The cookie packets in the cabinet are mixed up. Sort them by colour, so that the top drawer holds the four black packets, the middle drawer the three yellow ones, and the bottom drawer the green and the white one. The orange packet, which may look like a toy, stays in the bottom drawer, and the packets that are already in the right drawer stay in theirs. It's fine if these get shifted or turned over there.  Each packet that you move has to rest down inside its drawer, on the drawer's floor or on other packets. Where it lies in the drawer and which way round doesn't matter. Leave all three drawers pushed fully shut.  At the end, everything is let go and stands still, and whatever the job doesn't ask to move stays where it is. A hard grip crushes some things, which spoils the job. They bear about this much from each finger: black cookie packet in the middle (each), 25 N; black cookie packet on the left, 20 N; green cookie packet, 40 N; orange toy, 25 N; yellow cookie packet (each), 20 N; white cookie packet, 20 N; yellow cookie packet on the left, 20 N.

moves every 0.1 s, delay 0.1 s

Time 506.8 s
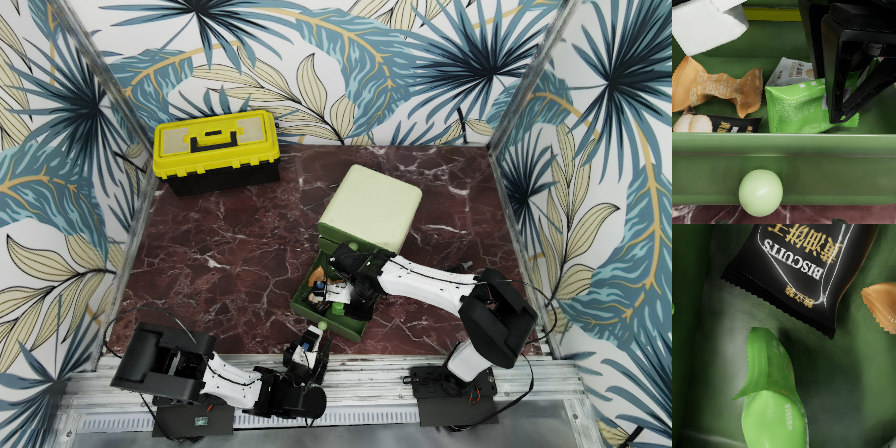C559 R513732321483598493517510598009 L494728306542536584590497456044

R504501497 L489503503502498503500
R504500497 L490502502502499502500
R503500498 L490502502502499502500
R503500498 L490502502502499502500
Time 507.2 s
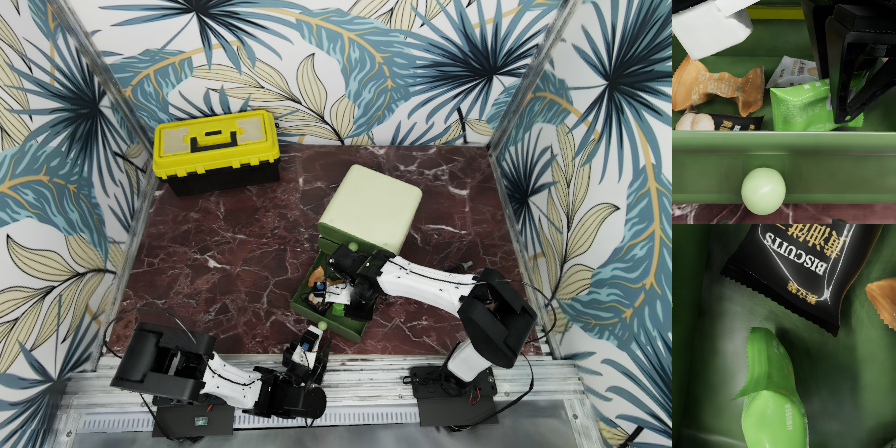C559 R513732321484598493517510598009 L493729306541536584590498456044

R503500498 L491501502502499502500
R503500498 L491501502502499502500
R503500498 L493500502
R503500498 L494499502
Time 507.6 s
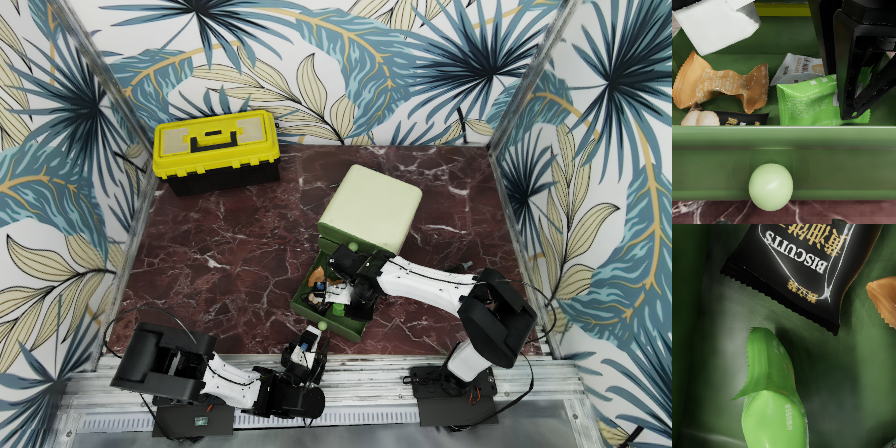C559 R513732321484598493517510598009 L492729306541536584590499456044

R502500498 L494500502
R502500498 L494499502
L494499502
L494499502
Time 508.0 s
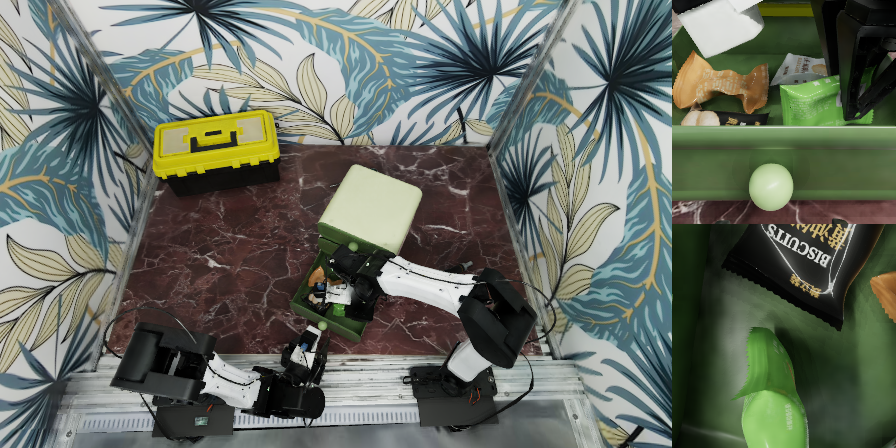C559 R514732321485599492517510598009 L492729306541536584590499456044

L494500502
R500500499499500500540 L494499501
R500500500499500500540 L495499501
R500500500499500500530 L495499501
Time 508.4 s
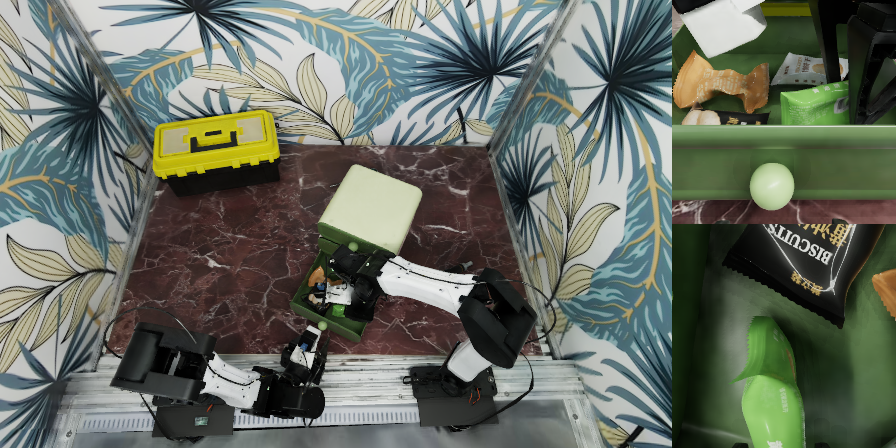C559 R514732321485599492517511598047 L492729306541536584590499456044

R500499500500500500510 L495499502
R499499500500500501505 L495499502
L495499502
L495499501
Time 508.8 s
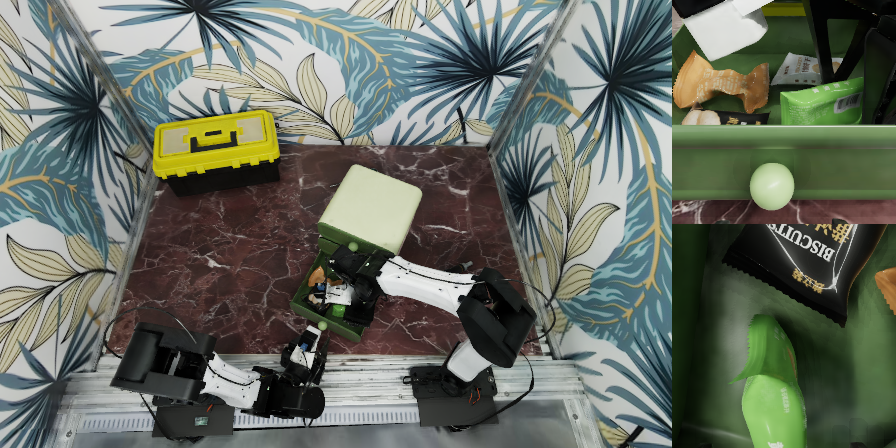C559 R514732321486599492517511598056 L492729306541536584590499456044

L495499501
R501488501 L495499501
R503477502 L495499502
R501466504499502500500 L495499502
R496457508500503500500 L495499501
R485463512498508496500 L495499501
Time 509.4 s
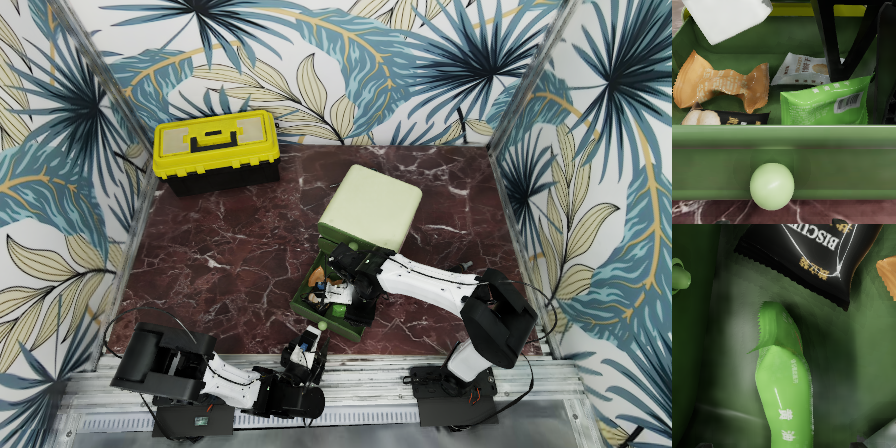C559 R514726321487599491518512598056 L492729306541536584590499456044

R479473511496513490500 L495499501
R474488512493517485500 L495499502
R473497508491519482500 L495499502
R477499507491519483500 L495499502
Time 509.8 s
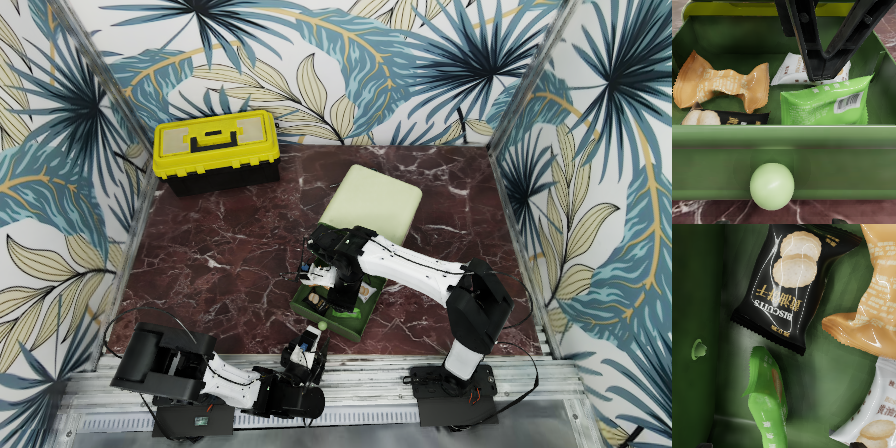C559 R503720326495599488531513594056 L492729306541536584590499456044

R482496506493518485500 L495499501
R487495504494515487500 L495499501
R495495500496511490500 L495499501
R497496499496509491500 L495499501
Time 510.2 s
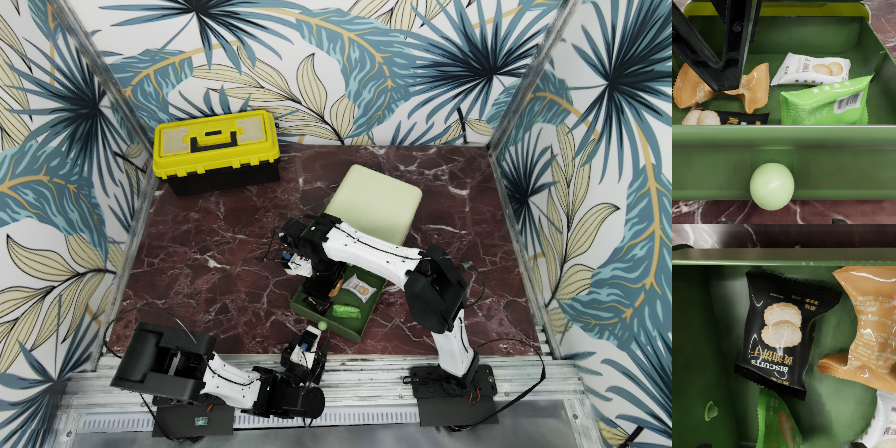C559 R495720329503598483547514587056 L492729306541536584590499456044

R498496499496508491500 L495499501
R494497502497507492500 L495499502
R494498501497506493500 L494499502
R496498500497505493500 L495499502
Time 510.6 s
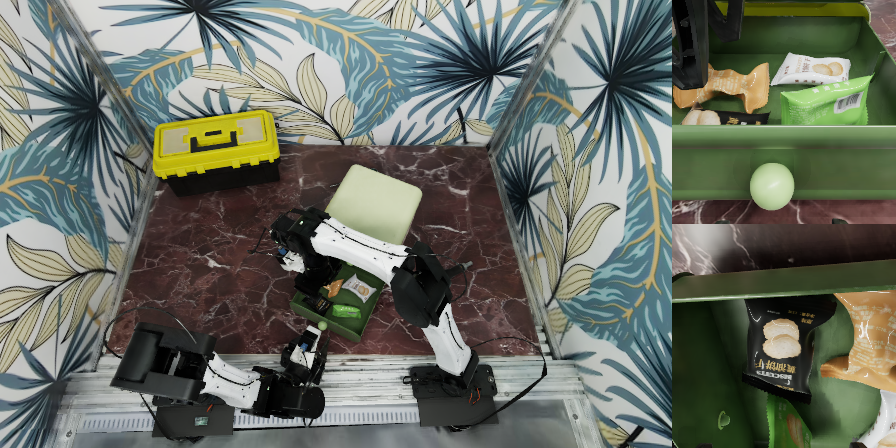C559 R492720330508598480554513583056 L492729306541536584590499456044

R496497500497504493500 L495499501
R496498500497504494500 L495499501
R498498499497504494500 L495499501
R502499498497503495500 L495499502
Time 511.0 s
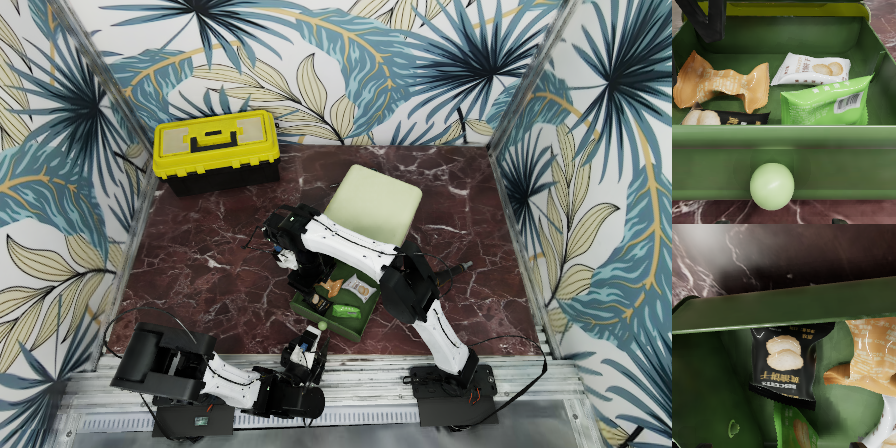C559 R490720331511597478558512581056 L492729306541536584590499456044

R503498497498501496500 L495499502
R503498497498500497500 L495499502
R502498498 L495499501
R501499498 L495499501
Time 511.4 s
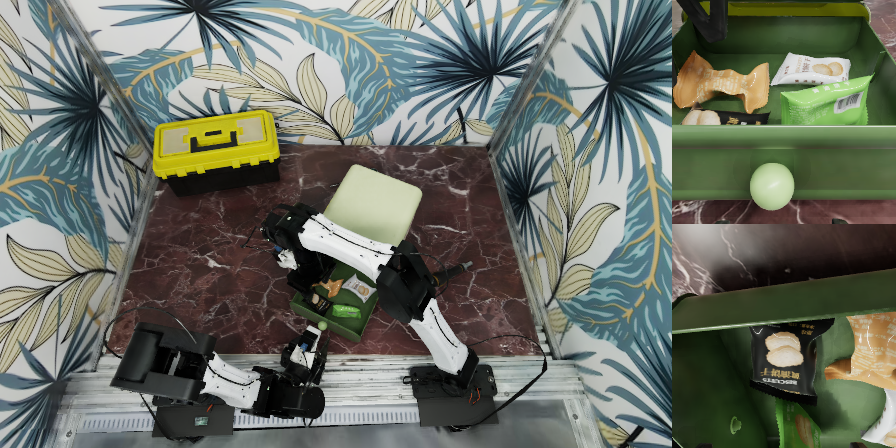C559 R490719331512596477559512580056 L492729306541536584590499456044

L495499501
L495499502
L495499502
L495499502
L495499501
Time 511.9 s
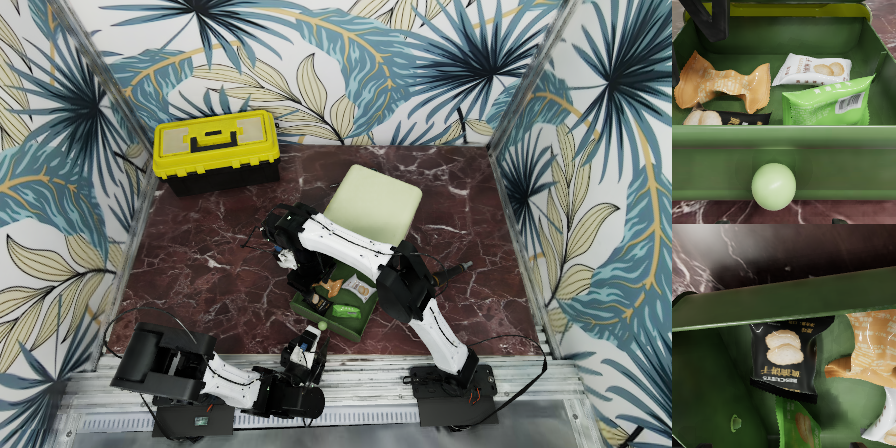C559 R490719330513596476559512580056 L492729306541536584590499457044

L496499501
L496499501
L496499501
L496499501
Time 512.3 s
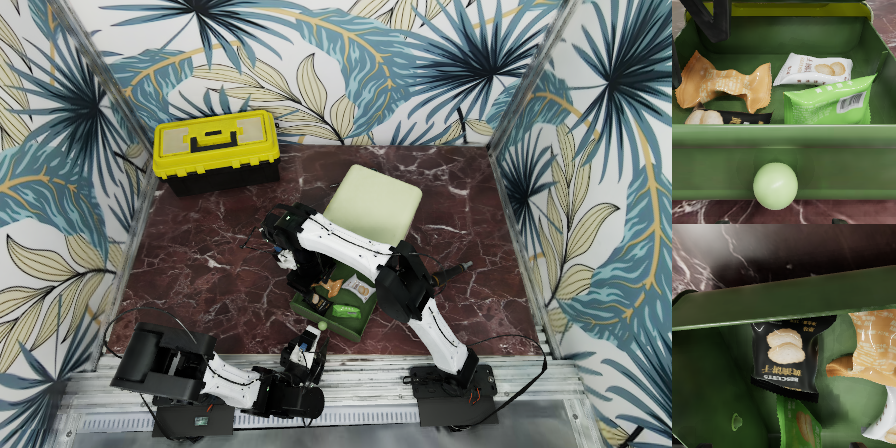C559 R490719330514596476559512580056 L492729307540536584590500457044

L496499501
L496499501
L496499501
L496499501
L496499501
L496499501
L496499501
L496499501
L497499501
L498500501
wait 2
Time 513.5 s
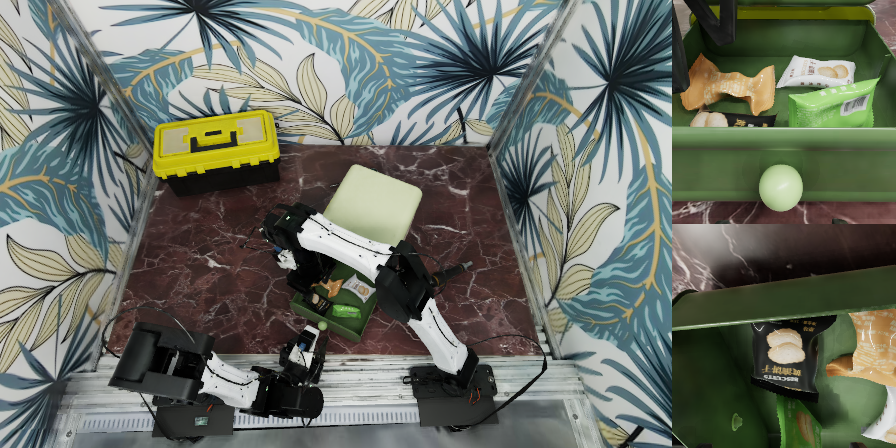C559 R490719330514596476559512580056 L491729307540535585590500457044

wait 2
R501503499500501501500
R501505498500501502500
R501507498499502503500
R498507499500502505500
R494505502501502508500
R493503504502502509500
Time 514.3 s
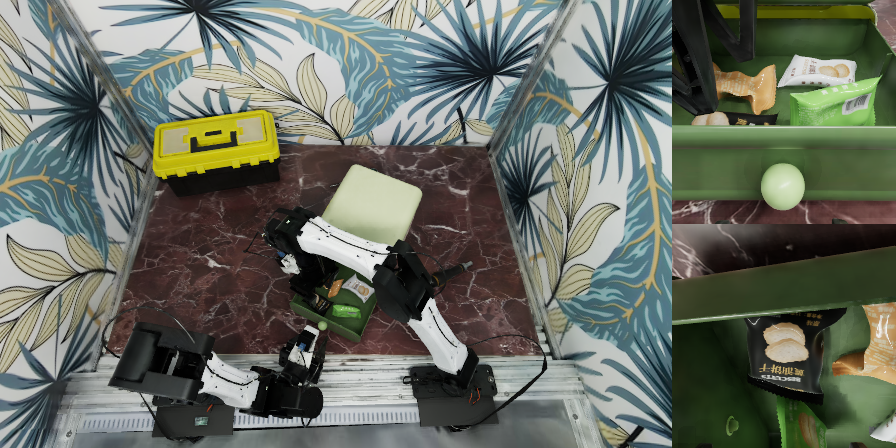C559 R493724328517594472560513579056 L491729307540535585590500457044

R492501505503503510500
R492499505504503511500
R492497506504503511500
R491497507504502510500
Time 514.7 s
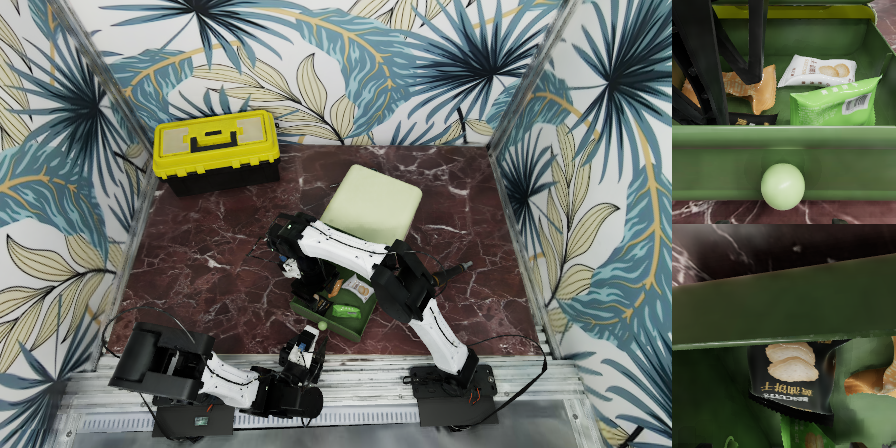C559 R493727326515594470560515578056 L491729307540535585590500457044

R490498508504502510500
R492498507504502509500
R493500506504502508500
R492499507504502508500
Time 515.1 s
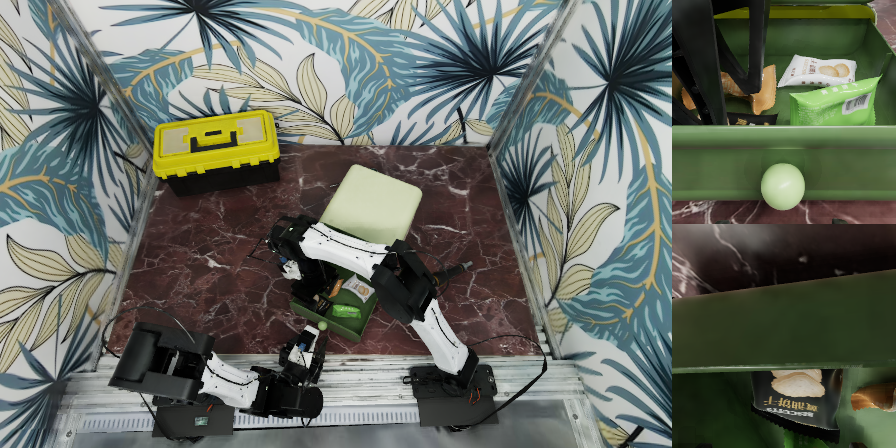C559 R492729326514594470560516578056 L491729307540535585590500457044

R492497507504502508500
R492498508504501508500
R493500507504501507500
R493499507504501507500
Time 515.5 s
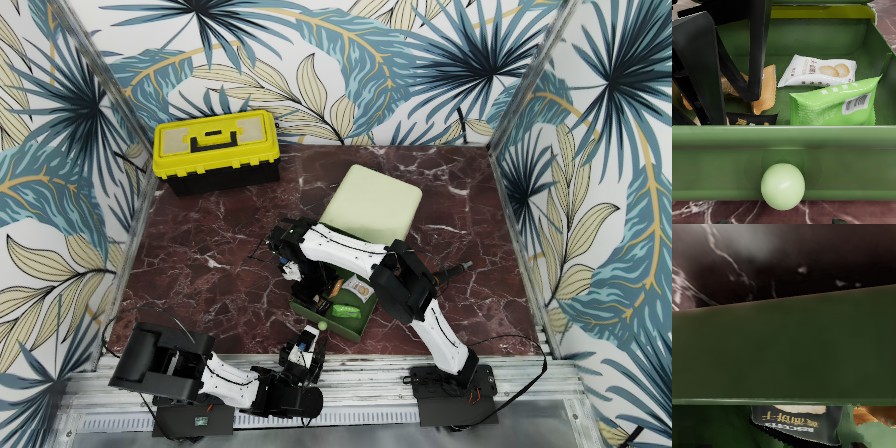C559 R492731326513595471561516578056 L491729307540535585590500457044

R493501507504501507500
R494502507504502507500
R494501507503502506500
R494501507503502506500
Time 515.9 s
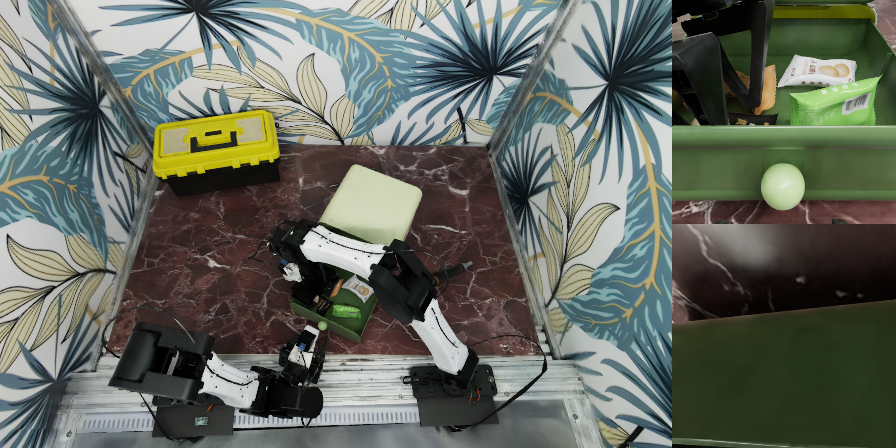C559 R492733326513595471561516578056 L491729307540535585590500457044

R493502508503501507500
R493503507503501507500
R494505507503501506500
R494506507503501506500
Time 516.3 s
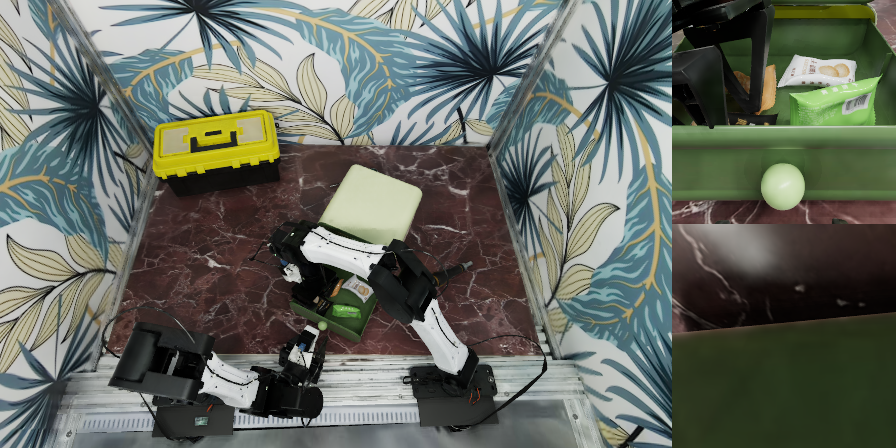C559 R492734326512595471561516578056 L491729307540535585590500457044

R494505507503501506500
R495506507504501504500
R495507508505501503500
R496507508505501503500
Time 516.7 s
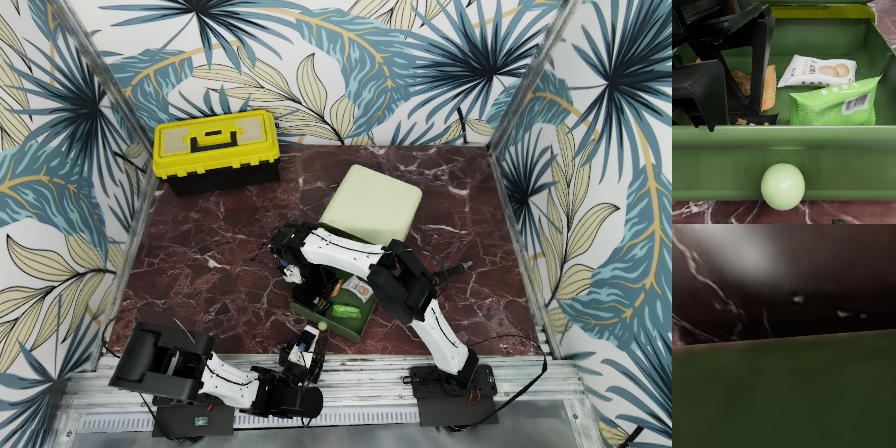C559 R491735327511595472561516578056 L491729307540535585590500457044

R499508509509501499500
R501509511513500496500
R500507511513500496500
R499506509510500498500
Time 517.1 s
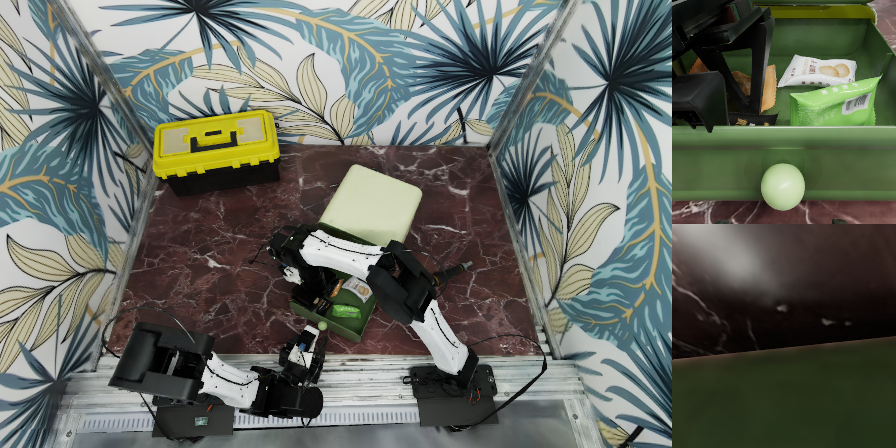C559 R492736328515597479561508579056 L491729307540535585590500457044

R498505507506501500500
R497505506504500501500
R496505505504500502500
R496505505504500502500
